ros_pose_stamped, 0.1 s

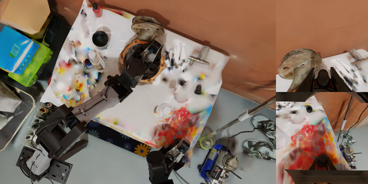R 267 -209 27, 74 -27 -61, -31 -95 4, 21. L 588 5 118, 94 -24 -26, -27 -96 -9, 36. Camera 314 -15 972, 9 3 -100, 35 -94 1
right_pose: {position: {x: 0.2669, y: -0.2085, z: 0.0271}, orientation: {x: 0.888, y: -0.134, z: 0.431, w: 0.088}}
right_gripper: {position: 0.0213}
left_pose: {position: {x: 0.5880, y: 0.0052, z: 0.1175}, orientation: {x: 0.782, y: -0.136, z: 0.606, w: 0.047}}
left_gripper: {position: 0.0357}

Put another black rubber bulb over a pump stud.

right_pose: {position: {x: 0.2604, y: -0.1959, z: 0.0720}, orientation: {x: 0.886, y: -0.124, z: 0.442, w: 0.071}}
right_gripper: {position: 0.0185}
left_pose: {position: {x: 0.5632, y: 0.0165, z: 0.1535}, orientation: {x: 0.798, y: -0.139, z: 0.585, w: 0.045}}
left_gripper: {position: 0.0497}
